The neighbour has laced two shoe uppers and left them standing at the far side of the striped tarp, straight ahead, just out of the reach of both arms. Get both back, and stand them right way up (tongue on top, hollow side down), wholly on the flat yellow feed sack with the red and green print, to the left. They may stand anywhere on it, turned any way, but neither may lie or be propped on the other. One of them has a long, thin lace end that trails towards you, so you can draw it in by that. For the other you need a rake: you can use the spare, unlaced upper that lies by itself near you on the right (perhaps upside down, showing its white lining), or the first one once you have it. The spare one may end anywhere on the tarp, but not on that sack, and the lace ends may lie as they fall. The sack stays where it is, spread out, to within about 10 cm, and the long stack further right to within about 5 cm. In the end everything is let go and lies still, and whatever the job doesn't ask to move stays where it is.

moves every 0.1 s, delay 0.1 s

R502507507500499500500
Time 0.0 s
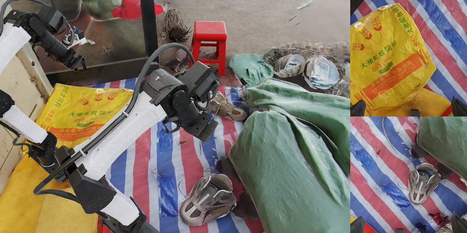C546 R515631357528588538578502438092 L401635434529590532579496439092

R503513514500498500500
R506529531500495500492
R508542545500494500492
R509554553499493501489
R509559554498493502493
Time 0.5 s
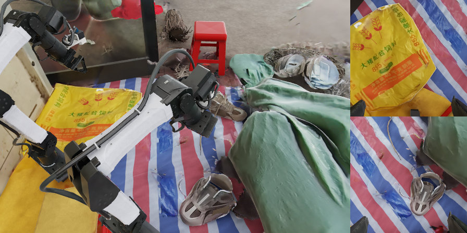C546 R518642369526587542583502444082 L401635434529590532579496439092

R510558553498493501490
R510557553498493501493
R509557554498493501490
R509558555498493501493
R509558555498492500490
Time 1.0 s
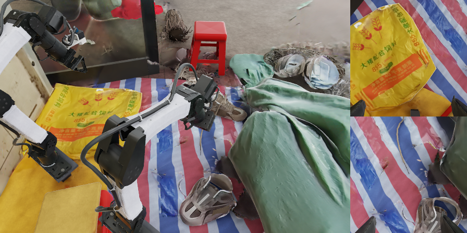C546 R524666393520587545589503454066 L401635434529590532579496439092

R509558556499492500493
R510553559500491499490
R513545563502490498493
R514542565503490497490
R513543566504489497493
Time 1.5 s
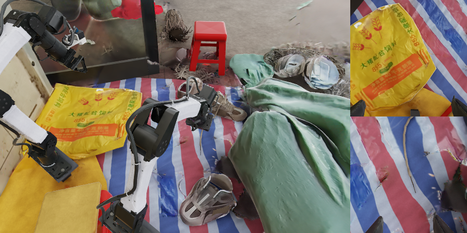C546 R528695415514589543593503463050 L401635434529590532579496439092

R511549563504490498493
R511554560503491499500
R511556552503494499500
R511557547503496499500
R508541537503497498500
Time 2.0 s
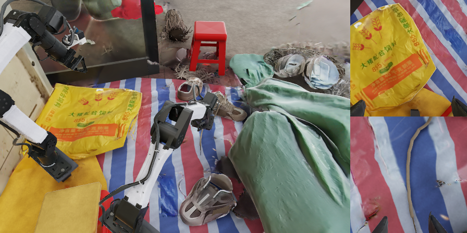C546 R535721436511589544596503471041 L401635434529590532579496439092

R506527530504498498500
R503507522504498498500
R502495517504498498500
R500491514504498498500
R499494511503498499500
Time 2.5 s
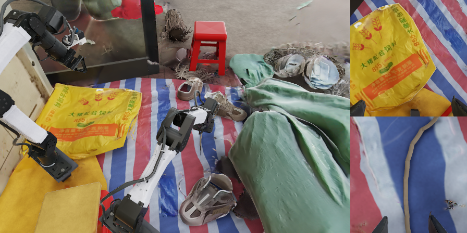C546 R537732442511589545596503472041 L401635434529590532579496439092

R498495510502498499500
R498495510503498499500
R497497507
R497501504
R499501503
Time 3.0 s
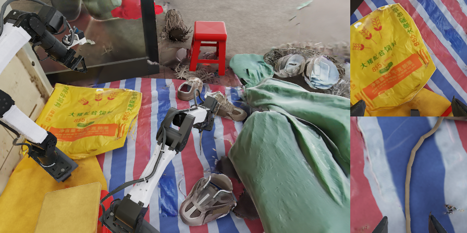C546 R537731444511588547596503473041 L401635434529590532579496439092

hold
hold
hold
hold
hold
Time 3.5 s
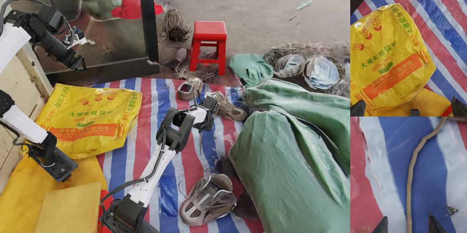C546 R536731445511587547596503474041 L401635434529590532579496439092

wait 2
R500504501
R501508503
R501520505499501500489
R501530507499501500489
R499531505498501501495
R498527502
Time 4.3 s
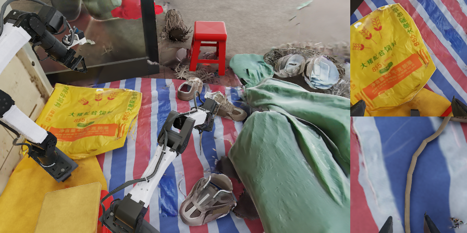C546 R537737448511587548596502474031 L401635434529590532579496439092

R500519500
R501514500
R501511500
R501509499
R501505499
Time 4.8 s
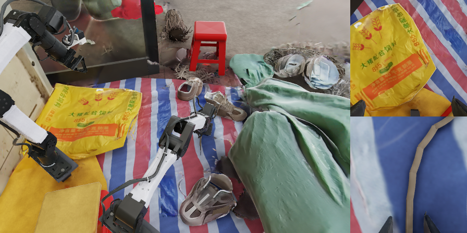C546 R537745448510587547597503474031 L401635434529590532579496439092

R500505497
R500505497
R499506496
R499505496
R499505497
R499505496
R499505497
R499505497
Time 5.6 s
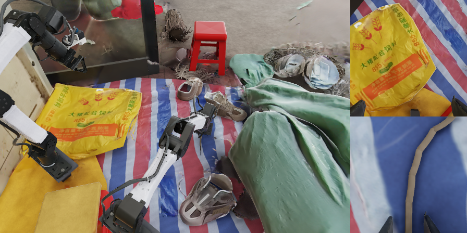C546 R537745449511587548596503474031 L401635434529590532579496439092

R499505497
R499505497
R499505497
R499505497
R499504497
R499504497499500500469
R499504497499500500469
R499505496499500500492
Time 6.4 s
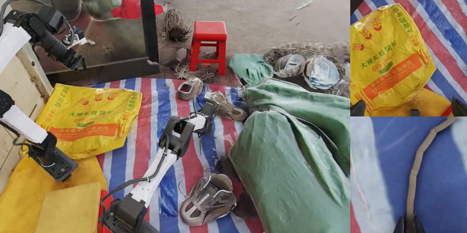C546 R537745449510587548596503474006 L401635434529590532579496439092

R500505496
R500505495
R499505495
R499505495
R499505495
R499505495
R499505495
R499505495
R499505495
R499505495
R499505495
R500498496499501500498 L502501501
R500492497500501500498 L503502503499500499500
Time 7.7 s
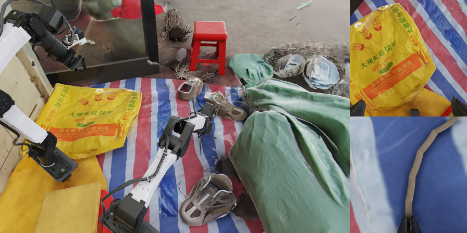C546 R537745450511586549596503474003 L401635434529590532579496439092

R502473501503502499498 L507505506499499497500
R504455505506502498498 L512508510498499496500
R509432512512504496498 L519513512496498493500
R516408522518505493498 L523516514494498491500
R522386530522506491498 L529520514493498489493
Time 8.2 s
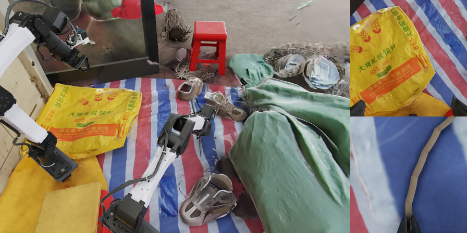C546 R536744447512586549596504471003 L404638438531589532580493440092

R525372534525507490498 L533521514492499488493
R525370533526507490498 L535523512491499487493
R523377527525507491498 L535524511490499487500
R515387517523507492498 L535525508489499487495
R508393508521507492498 L536525507489499486500
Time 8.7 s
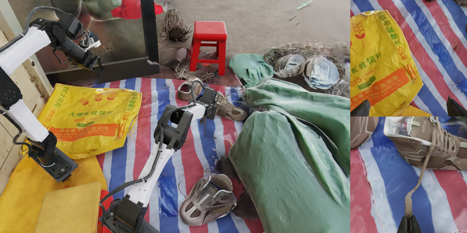C546 R543712457524571567593502464003 L415647446542587527580479444081

R494411492514506495498 L536526506489499486495
R481426482509505497498 L536526504488499486500
R471439476505503498498 L535527501487499487494
R468448475504502498498 L535528500486499487495
R469452474504502498498 L534529499486499487494
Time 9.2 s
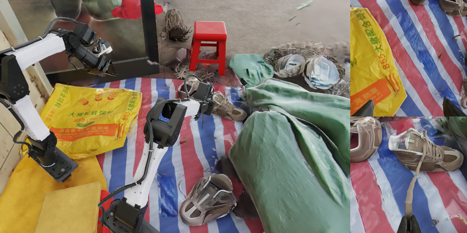C546 R536699449529568568591503458003 L428657451554582519577461449072

R471453473505503498498 L534530497486499487500
R471453473505503498498 L533531494485500487494
R470452474505503498498 L533531492484500487500
R469453475505503498498 L532531490483500487494
R469456475505503498498 L531532488483500487495
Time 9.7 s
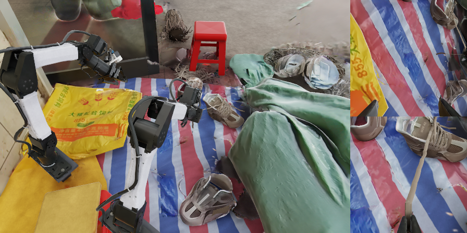C546 R521697434529573562589502455003 L439669453566575510571443458062

R469459474505503498498 L530532485482501488493
R470462472504503499498 L529532482481501488495
R470464471504503499498 L527532480481501488493
R469465471504503500498 L525532478480502488495
R469467472504503500498 L522530476480502489494
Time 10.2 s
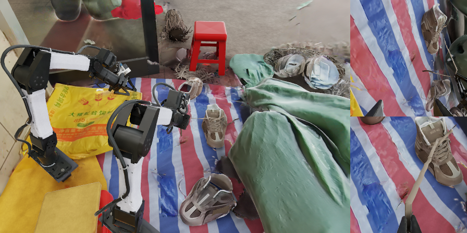C546 R507694420530576557588501453003 L449682451576565499562427470051

R470468473504503500498 L520528475480502490500
R475470478504503500498 L517522476483502492495
R480471483505503500498 L514517478485503493500
R487473490506503499498 L511511482488503494500
R492474494506503499498 L509507485491503495500
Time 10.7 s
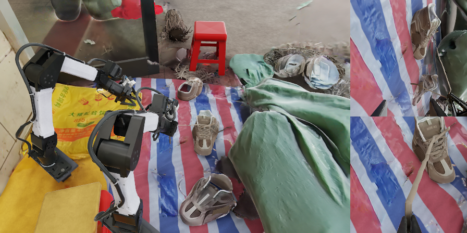C546 R495692408529580553587500451003 L455692445582557488555418484043

R497475498506502499498 L507503488493502496500
R499475501506501499498 L506501490495502497500
R500475503507500499498 L505501492496502498500
R500475504507500499498 L505501492497503498500
R499475504507500499498 L505501493498503498500
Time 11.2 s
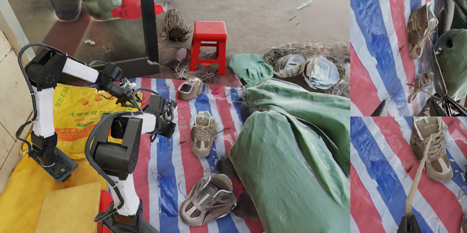C546 R494692406530580551586500450003 L455692444583554486553416488043

R499474504507500499498 L504501493498503498500
R500478504506500499498 L504501494498502499500
R500486503504500499498 L502501496
R500494502 L501500498
R500497502
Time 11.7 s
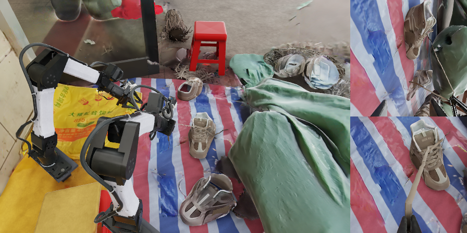C546 R494686407531577556586502449003 L456692442583553483551415489043

R500497502
R500497502
R500497502
R501497502
R501497501
R501497501
R501497501
R501498501
R501499501
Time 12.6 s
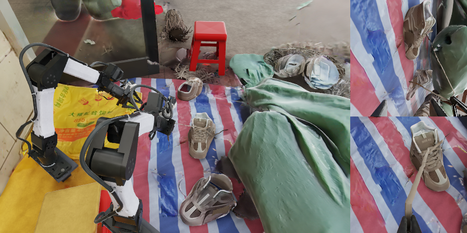C546 R493686407531577556586502449003 L457692442583552483551415489043

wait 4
R497497500
R494494499499499500498
R486487496497498501498
R479480494497497502498
R470474493497496503498
R465471491497495504498
R460476490496495504498
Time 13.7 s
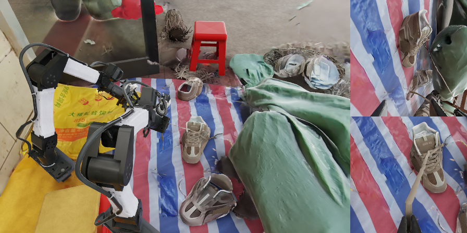C546 R486680403527582551589500454003 L457692442583552483551415489043

R458480489496495504498
R456489488495495503498
R456494487495495503498
R456497486495496503498
R456497485495496503498
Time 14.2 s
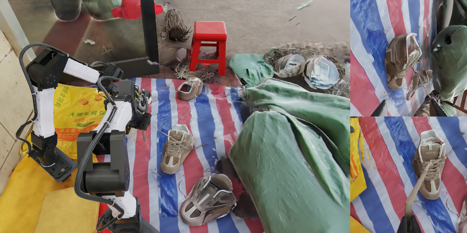C546 R467674397518587546593500464003 L457692442583552483551415489043

R456497485495496503498
R456496486495496503498
R456497486495497503498
R456499486494497503498
R462503488494498503498
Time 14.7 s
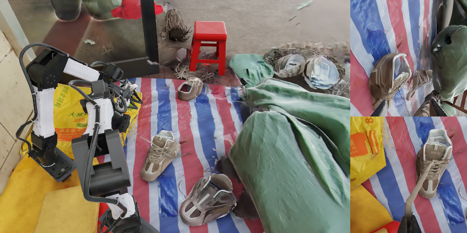C546 R447671389511591540596500473003 L457692442583553483551415489043

R468506490494498502498
R478508493494499501498 L501501502504502501500
R484508495495500501498 L503501504509504502500
R491508498496501500521 L507502508520511506500
R494509498496501500521 L511501512529518508500
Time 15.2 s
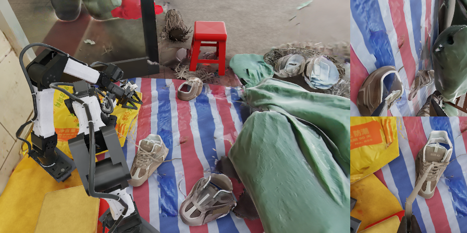C546 R437670386507593537597502477006 L456694442582555483554417486043

R500509497496500500523 L516497517537524509500
R505511496496500499510 L517496518542528509500
R525508491499500498513 L518497514542532510500
R544506487503499497509 L517499511540534512500
R566503482508498496505 L518499507538536512500
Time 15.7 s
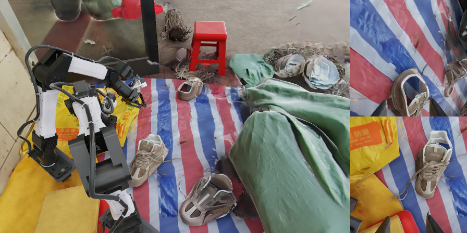C546 R440669385507592539597503475038 L459697442566573483553438442043

R575500480512496495500 L518499506537538512500
R579504482512494493500 L518498502535540512500
R576508485511492492500 L518498500533541512500
R572514494509487493500 L519498496531542512500
R568519501508483495500 L519498494529543512500
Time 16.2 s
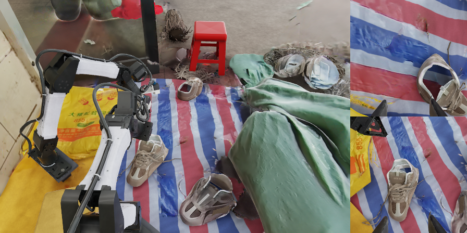C546 R475663382516577562595505468041 L462701440543589485523474406043

R563523512508478496500 L519498491527544512500
R556527520509475498500 L519498489525544512500
R551530525510473500500 L519498487524544512500
R550528527511474502500 L519497485522545512500
R549519530514475501500 L518497483520544512500
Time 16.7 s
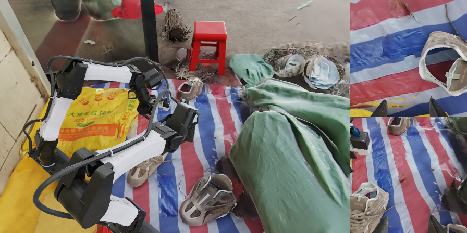C546 R510668389514564575598502480041 L467702434519598493470499405043

R551508533518477500500 L518496483519543511500
R536505525515481500500 L515496489515534508500
R522506517511485502500 L512495495512526506500
R506504509507489502500 L508494503508516503500
R501503505505492502500 L507494506506509501500
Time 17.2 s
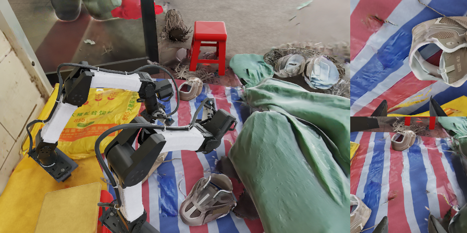C546 R530671399500551586600503498041 L472702428504600504431505427043

R498505501503495502500 L506494506504505499500
R500507500502496502500 L506494505503503499500
R500509499501497503500 L506494504502503499500
R500510499500497503500 L507494503502502498500
R500508499500498502500 L506495502
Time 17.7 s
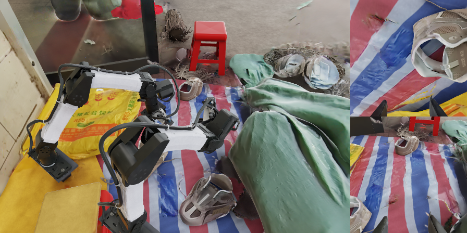C546 R530670400497548588600503502041 L473701429503600507428507431043

R500504500 L503497501
L502498501
L502498501
hold
hold
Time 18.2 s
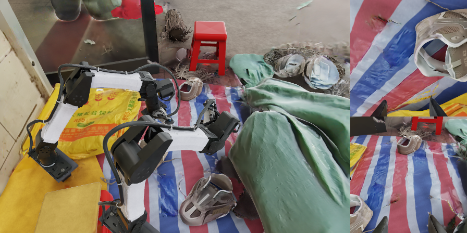C546 R530672400494548588600504504041 L474700430504600508427508432043

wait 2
L498504500498496501500
L497507500497491502500
L495516502493479503500
L492523504491468505500
L490528504488459505495
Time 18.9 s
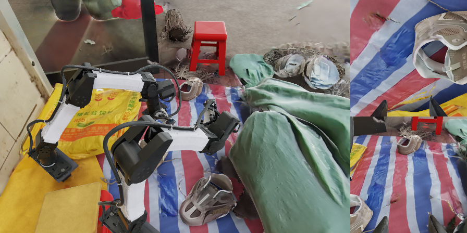C546 R530672400494548588600504504041 L473703429501600505433504426043

L490529505487454505495
L491530506488459503500
L494531505491465501500
L496532501493477500500
L497535499495485500500
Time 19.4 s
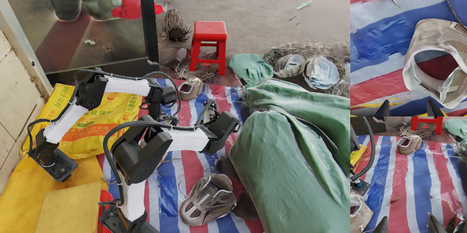C546 R530672400494548588600504504041 L470715428494600493470491405039

L493536496496491501500
L489537495496494502500
L489533495496495502500
L490530496496496502500
L491524496496496502500
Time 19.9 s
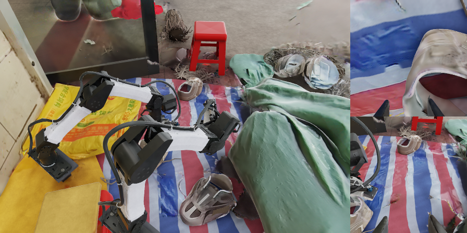C546 R530672400494548588600504504041 L470726427496600492477491403039

L491520496496496502500
L491514496497496501461
L492511497497496501461
L491508497496496502487
L491508497497496502490
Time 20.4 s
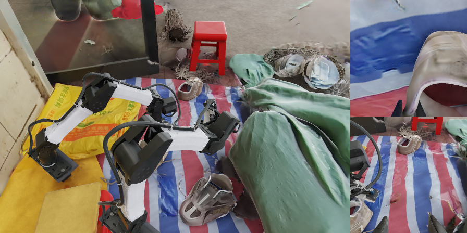C546 R530672400494548588600504504041 L470729427496600491477491403011

L491508497497497501491
L491508497497497501491
L491508496497497502491
L492507496497497502491
L492507496497497502491
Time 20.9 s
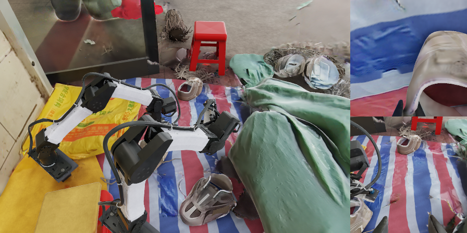C546 R530672400495548588600504504041 L470730427496600491477491403009

L492507496497497502491
L492507496497497502491
L492507496497497502491
L492507496497497502492
L492507496497497502492
L492501496497497502492
L492494496497497502492
L493475497497497502492
L494457498497497501492
L501436508503500496492
L517415522511503487492
L525398537522508480492
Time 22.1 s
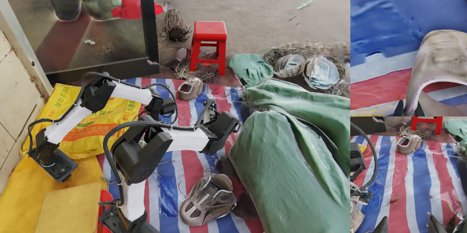C546 R530672400495548588600504504041 L464725424487598486480484403009

L525392547530513478492
L519397553534516479492
L509407553535517483492
L502419557536517486492
L500425560538517487493
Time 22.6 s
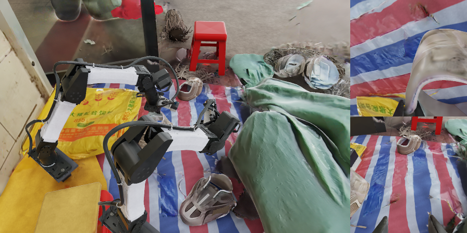C546 R530672400495548588600504504041 L475693440517596520467525409008

L500430565539517488493
L499433566540518488493
L498439564539517490493
L497445560537517492493
L497453544529514495493
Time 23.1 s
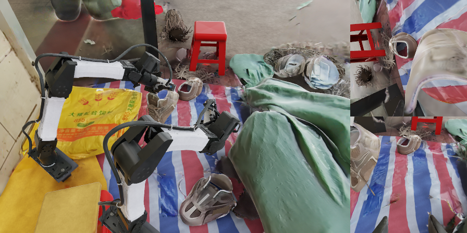C546 R530672400495548588600504504041 L481675469546569556464572440008

L497461529522512497493
L498471512513508499493
L499477503508506499493
L498479500506503499493
L497479501505502498493
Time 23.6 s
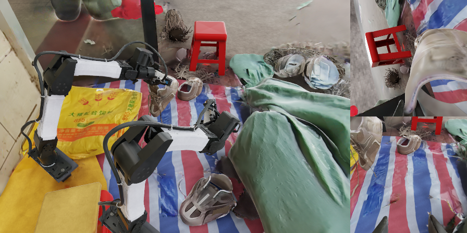C546 R530672400495548588600504504041 L481669480554557563461582459008

L497478502505501498493
L497477502504501497493
L497478502504500497493
L497479502503500497493
L498482501503500497493
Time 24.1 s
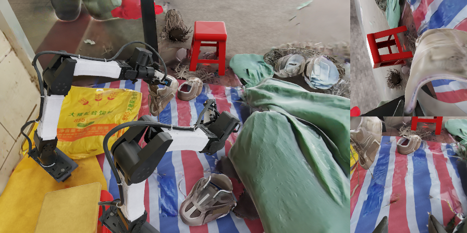C546 R530672400495548588600504504041 L481668480555555563460583462008

L499489501
L499498500
L499504500
L500504500
L500502500
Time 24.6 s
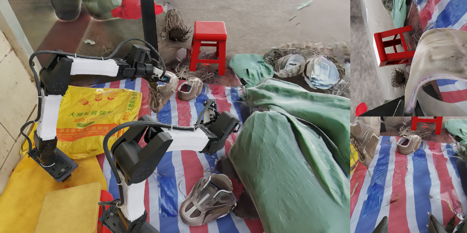C546 R530672400495548588600504504041 L481663480556552564462585464008

hold
hold
L500502500
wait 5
L502500503501500500493
L505498506502500499493
L510494513505499496493
L516491520508499493493
L522490529510498492493
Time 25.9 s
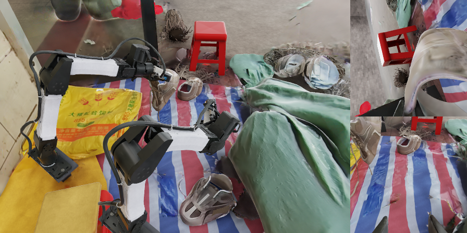C546 R530672400495548588600504504041 L482660482558547566466588467008

L526494535511498492493
L528496537512497491493
L527497538513497490493
L525501534511497491493
L522506532509497493493
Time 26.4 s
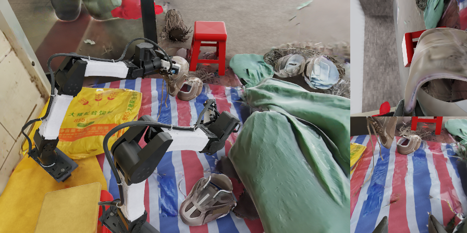C546 R530672400495548588600504504041 L493654494564524573482597484008

L520511530508497494493
L519513530509496494493
L518516528508496494493
L517518527508496495493
L514518524506497495493
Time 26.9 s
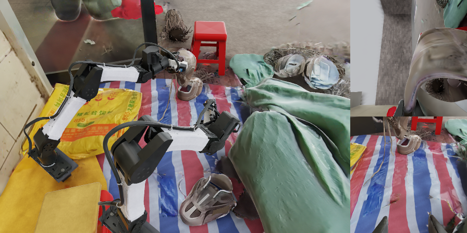C546 R530672400495548588600504504041 L501655505565507576493600497007

L512515521506497496493
L508512516504497497494
L505509512503497498494
L503509508502497499494
L501510507
